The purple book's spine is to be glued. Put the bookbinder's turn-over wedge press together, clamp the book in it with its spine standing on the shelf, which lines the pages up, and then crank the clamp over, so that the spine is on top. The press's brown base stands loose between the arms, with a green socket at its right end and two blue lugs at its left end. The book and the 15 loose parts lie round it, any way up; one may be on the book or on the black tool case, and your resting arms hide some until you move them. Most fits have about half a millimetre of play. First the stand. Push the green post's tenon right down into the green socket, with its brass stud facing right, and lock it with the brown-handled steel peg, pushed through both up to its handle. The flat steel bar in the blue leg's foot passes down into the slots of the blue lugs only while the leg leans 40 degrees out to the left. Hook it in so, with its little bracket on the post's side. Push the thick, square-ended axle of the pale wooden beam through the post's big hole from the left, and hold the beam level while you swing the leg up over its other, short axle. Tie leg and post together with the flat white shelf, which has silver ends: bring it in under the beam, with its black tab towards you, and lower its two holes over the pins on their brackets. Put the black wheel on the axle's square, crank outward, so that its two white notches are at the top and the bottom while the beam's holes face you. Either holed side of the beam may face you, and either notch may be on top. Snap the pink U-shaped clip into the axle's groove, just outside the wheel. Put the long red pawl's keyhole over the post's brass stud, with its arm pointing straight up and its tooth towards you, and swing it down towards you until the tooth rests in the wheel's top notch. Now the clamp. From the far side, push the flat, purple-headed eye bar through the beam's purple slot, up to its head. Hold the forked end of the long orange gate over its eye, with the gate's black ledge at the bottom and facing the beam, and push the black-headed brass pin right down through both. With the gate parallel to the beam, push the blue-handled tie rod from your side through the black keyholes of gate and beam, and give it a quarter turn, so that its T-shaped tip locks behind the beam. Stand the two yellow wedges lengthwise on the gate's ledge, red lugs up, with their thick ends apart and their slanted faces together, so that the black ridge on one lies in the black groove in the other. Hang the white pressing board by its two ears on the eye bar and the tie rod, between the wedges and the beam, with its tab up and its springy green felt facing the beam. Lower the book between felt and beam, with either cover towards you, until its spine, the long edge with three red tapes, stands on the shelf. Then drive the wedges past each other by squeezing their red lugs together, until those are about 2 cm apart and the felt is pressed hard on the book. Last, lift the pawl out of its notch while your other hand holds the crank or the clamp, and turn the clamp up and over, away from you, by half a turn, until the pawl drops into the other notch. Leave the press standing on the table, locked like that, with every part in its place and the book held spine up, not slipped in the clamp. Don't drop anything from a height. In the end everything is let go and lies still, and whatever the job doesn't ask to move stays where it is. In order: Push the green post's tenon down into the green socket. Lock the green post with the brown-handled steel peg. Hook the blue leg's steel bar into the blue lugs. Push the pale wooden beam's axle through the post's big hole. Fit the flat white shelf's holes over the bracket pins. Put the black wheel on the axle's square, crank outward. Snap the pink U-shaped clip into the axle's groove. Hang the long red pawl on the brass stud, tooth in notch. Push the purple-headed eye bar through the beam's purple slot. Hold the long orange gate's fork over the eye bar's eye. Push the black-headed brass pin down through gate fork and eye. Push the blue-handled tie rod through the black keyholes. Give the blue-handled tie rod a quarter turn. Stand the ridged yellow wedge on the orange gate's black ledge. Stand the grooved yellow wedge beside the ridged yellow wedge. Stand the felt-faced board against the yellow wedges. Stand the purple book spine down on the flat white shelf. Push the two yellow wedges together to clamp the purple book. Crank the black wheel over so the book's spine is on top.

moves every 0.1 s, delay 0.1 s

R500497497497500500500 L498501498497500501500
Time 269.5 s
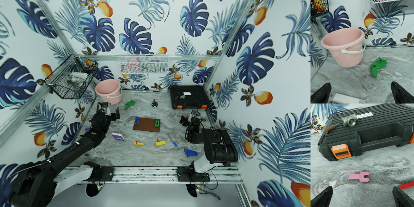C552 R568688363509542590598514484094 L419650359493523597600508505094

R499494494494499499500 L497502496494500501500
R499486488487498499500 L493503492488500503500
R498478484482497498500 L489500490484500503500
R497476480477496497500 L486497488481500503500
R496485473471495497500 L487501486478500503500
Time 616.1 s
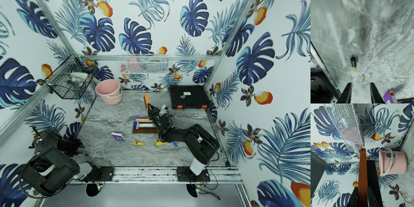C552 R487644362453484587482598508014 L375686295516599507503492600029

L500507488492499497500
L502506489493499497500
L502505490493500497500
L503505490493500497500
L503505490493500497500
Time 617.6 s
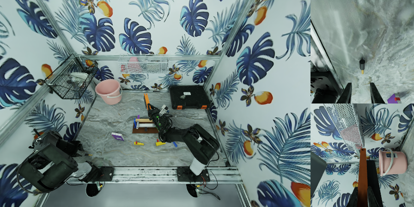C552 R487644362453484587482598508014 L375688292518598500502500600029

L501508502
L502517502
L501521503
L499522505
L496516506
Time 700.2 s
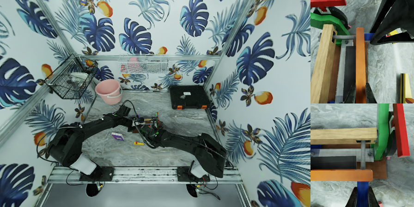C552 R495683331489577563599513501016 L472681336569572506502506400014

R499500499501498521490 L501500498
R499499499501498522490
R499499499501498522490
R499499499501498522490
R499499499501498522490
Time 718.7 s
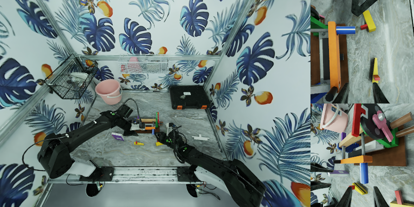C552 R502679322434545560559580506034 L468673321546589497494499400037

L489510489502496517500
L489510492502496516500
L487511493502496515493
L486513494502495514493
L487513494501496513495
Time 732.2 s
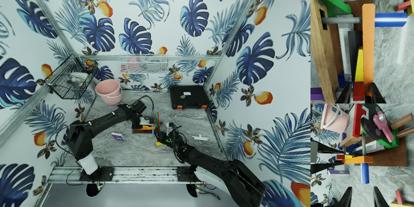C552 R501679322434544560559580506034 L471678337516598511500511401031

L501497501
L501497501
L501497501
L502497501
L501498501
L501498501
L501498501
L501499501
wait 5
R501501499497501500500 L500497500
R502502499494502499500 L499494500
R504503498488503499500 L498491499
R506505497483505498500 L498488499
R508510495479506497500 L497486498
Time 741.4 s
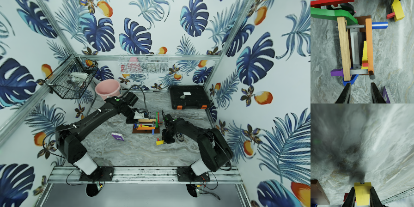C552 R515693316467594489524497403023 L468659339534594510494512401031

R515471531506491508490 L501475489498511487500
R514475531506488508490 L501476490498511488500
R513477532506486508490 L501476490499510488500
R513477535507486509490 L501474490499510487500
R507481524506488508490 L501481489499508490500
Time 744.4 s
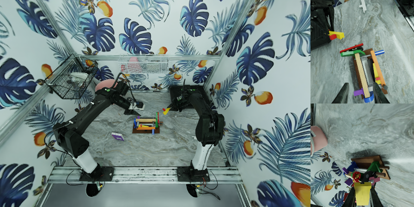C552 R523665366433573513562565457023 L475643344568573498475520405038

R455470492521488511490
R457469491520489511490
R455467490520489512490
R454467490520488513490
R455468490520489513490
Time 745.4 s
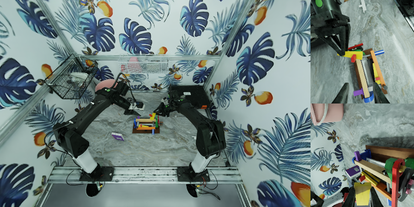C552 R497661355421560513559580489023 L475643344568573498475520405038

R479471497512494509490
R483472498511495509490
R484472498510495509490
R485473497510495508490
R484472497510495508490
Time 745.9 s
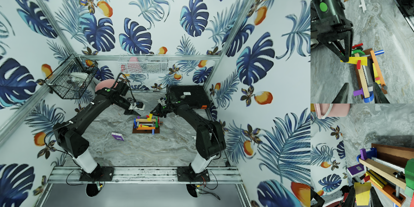C552 R492661353418557512556582494023 L475643344568573498475520405038

R485473496510495508490
R488473498509496508490
R490474499509496507490
R492474500508497507490
R493474500508497507490
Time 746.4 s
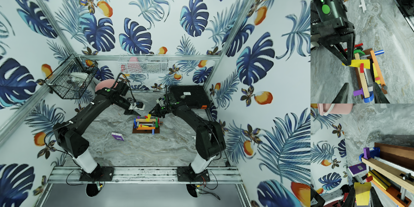C552 R490660353418555511555583497023 L475643344568573498475520405038

R493475500508497507490
R493475500508497506490
R494478500507497505490
R495484500504498504490
R497492501502499502490
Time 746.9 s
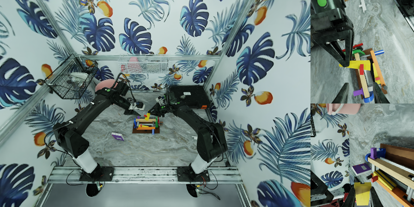C552 R488655352415551512551586503023 L475643344568573498475520405038

R499496502
R500497502
R500498502
R500498502
hold
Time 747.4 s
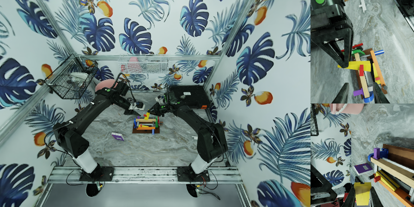C552 R488654352414550513550586504023 L475643344568573498475520405038

hold
hold
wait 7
L505505500
L509509500499500500500
L509509501
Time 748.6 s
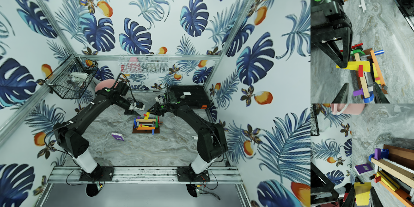C552 R488653353414549513550586504023 L475644344568574497475519405038

L510507502
L509506502
L508506502
L506505502
L506504503
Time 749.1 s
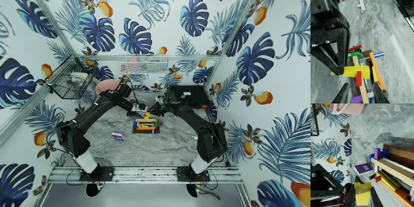C552 R488653352414550512550586504023 L478647343568573496474518405038

L507504503
L507505503
L506505503
L504504503
L502502503
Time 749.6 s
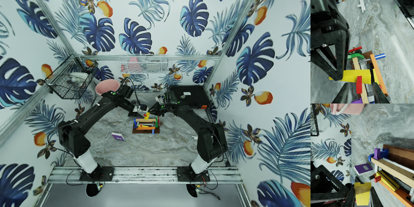C552 R488654353414550513551586504023 L480649343568573496475519405038

L502501502
L502500502
L501500502
hold
hold
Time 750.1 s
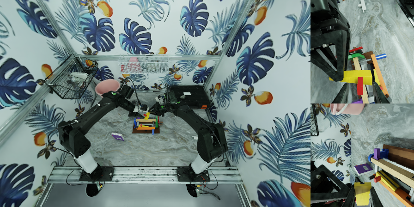C552 R488654353414550513551586504023 L480649344568573497475519405038

hold
L501500500500499500462
L501500500500500500462
L501500500500500500484
L500499500500500500493
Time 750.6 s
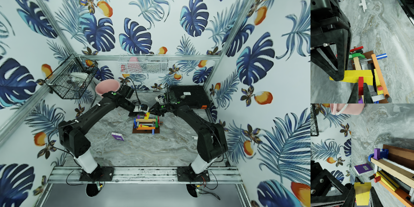C552 R488654353414550513551586504023 L480649344568574497476519405008

L500499500500500500493
L500499500500500500493
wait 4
R500500500500500500507
hold
R500500500500500500516
R500500500500500500515
R500500500500500500510
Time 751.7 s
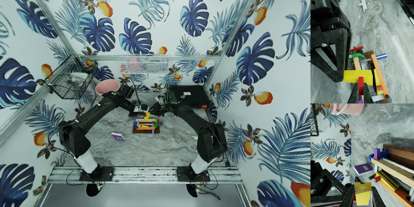C552 R488654353414550513551586504037 L480650344568574497476518405008

hold
hold
hold
R502499500500500500514
R503499500500500500514
R508496500500500500507
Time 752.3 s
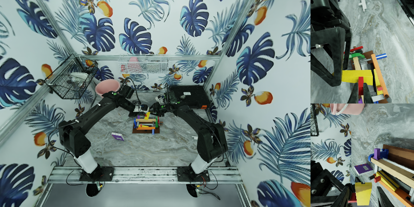C552 R488653353414550513551586504050 L480649344567574497476518405008

R512494499
R511494499
R511492497
R510490495
R510488494502498501500
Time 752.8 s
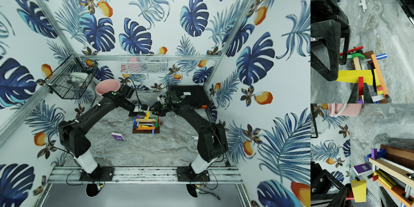C552 R491654353415551513552585501050 L480649344567574497476518405008

R511486494503498501500
R510485494503498502500
R510484493503498502500
R508482493504498502500
R506483493504498502500
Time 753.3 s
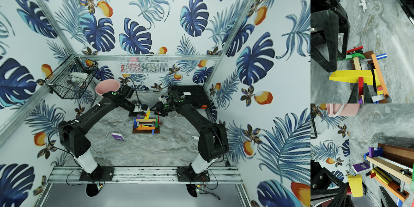C552 R495653353416552513553585500050 L480649344567574497476518405008

R503484494504498502500
R503486494504498502500
R502487495504498502500
R502487495504498502500
R502488496504498502500
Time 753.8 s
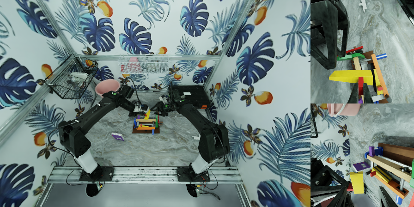C552 R495651352415551513552585502050 L480649344567574497476518405008

R501493497502499502500
R501498499
hold
R500502500
R500503500
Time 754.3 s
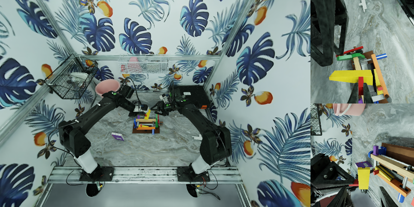C552 R495649351414549513550586504050 L480649344567574497476518405008

R500503500
R500503500
R500503500
R500503500
R500503500
R500503500
R500502500
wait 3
R508501496 L501500500499498501493
R516502491 L501501500497495502493
R528503484 L501501500495491504493
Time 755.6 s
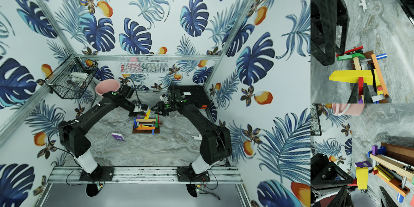C552 R497650351414550513551586503050 L481649344568574497477518404008

R535500478 L501502499493488506493
R537500473 L501502500492486508493
R535505469501496500500 L500503500491484508493
R531512466500496500500 L499505501491483509493
R529517464499495500500 L499508500490483510493
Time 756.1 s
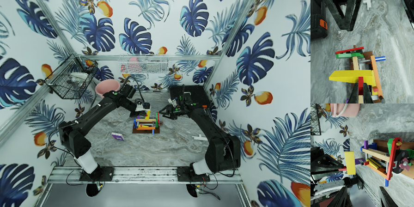C552 R512652344415550516551586503050 L482648343563578500489509401008

R527519463499496500500 L499508501490482510493
R526519464500496501500 L499509502490482509493
R525520463500496501500 L498512502490482509493
R515513472501495501500 L497512502492486508493
R506505482501495501500 L498511502492484509493
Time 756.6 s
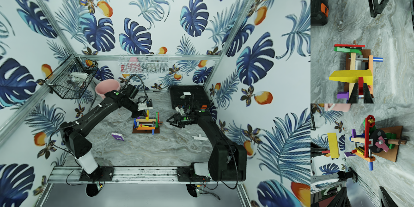C552 R524661333415551516552586501050 L482649342556583503507499400008

R499498489501495501500 L499510502491480510493
R497497491500497502500 L500510502490476511493
R497497492499497502500 L500511502490474511493
R497497493499498502500 L498512502490472511493
R498498494 L497512503491471512493
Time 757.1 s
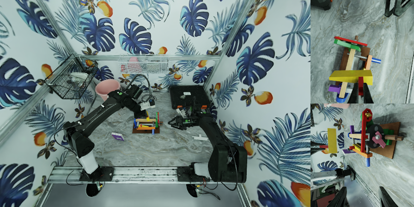C552 R524661331415550515551586505050 L484649341548588506530490405008

R499498496 L497511503492471511493
R499499498 L498511504493470511493
L497512503494470510493
L497511504495469510493
L496511504496469510493
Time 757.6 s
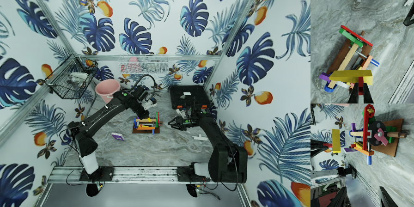C552 R524660330414549514550586504050 L485650340536593512559487420008

L496510505498468509493
L496511505499468509493
L496510505500468508493
L496509506501468507493
L496509506502468507493
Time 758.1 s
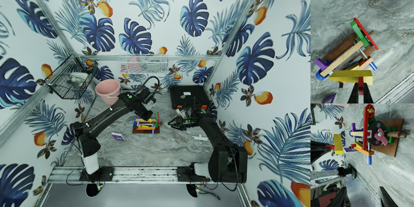C552 R524660330414549514550586504050 L486652339525595519583490445008

L495509506503468506493
L496509506504468506493
L495509506505467505493
L495508506506467505493
L495511506507470505493
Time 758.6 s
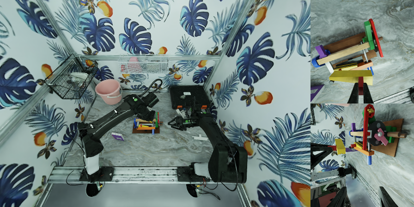C552 R524660330414549514550586504050 L488653338514595527597493476008

L494513507507472505493
L493517507506479505493
L492520507505485505493
L492523506504490505493
L493523506504493505493
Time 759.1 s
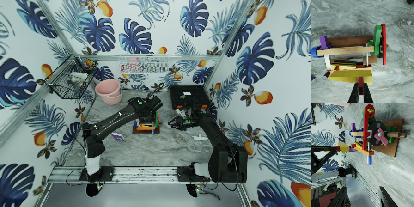C552 R524660330414549514550586504050 L488657338506595532600495497008

L495519506504496504493
L496516506505497503493
L496514506505498503493
L496513505505498503493
L496507505505498502493
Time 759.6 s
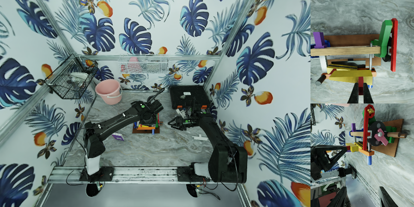C552 R524660330414549514550586504050 L488664338504595532600496499008

L495506505505498502493
L494506505505498503493
L494505504505498503493
L494505504505498503493
L493507504504498503493
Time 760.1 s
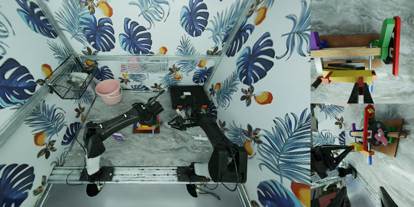C552 R524660330414549514550586504050 L488667339504595532600496499008

L493507504504498503493
L493504504504498503493
L493501504504498503493
L493500504504498503493
L492500504504498503493
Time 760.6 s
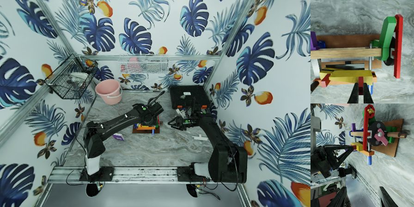C552 R524660330414549514550586504050 L489668339505595532600496499008

L492501504504498503493
L493500503504498503493
L495498502503498502493
L497495502
L499496500
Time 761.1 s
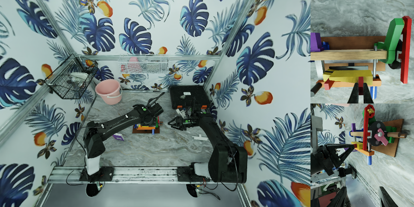C552 R524660330414549514550586504050 L487669340501594535600499501008

L500497499
hold
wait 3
L500505500
L501509500
L501512500
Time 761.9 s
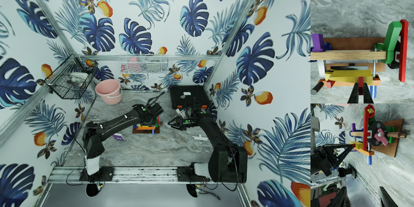C552 R524660330414549514550586504050 L487669340501593536600499501008

L502513500
L504513501
L504513501
L504512501
L503511501
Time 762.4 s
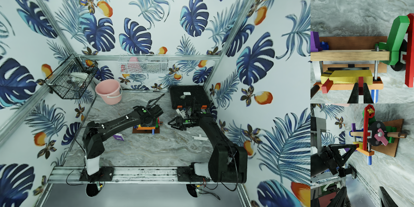C552 R524660330414549514550586504050 L487672339501593536600499501008

L503509502
L503509502
L503510501
L502510500
L502509498
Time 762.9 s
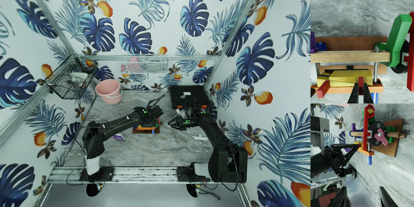C552 R524660330414549514550586504050 L487674340501593536600498501008

L503508497
L503507496
L503507496
L502507497
L502506497
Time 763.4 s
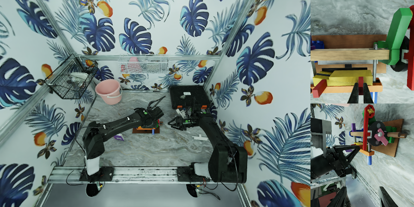C552 R524660330414549514550586504050 L488675339502593536600498501008

L502506497
L501506497
L501506497
L501506497
L501506497
L501506497
L500506497
L500506498
L500506498
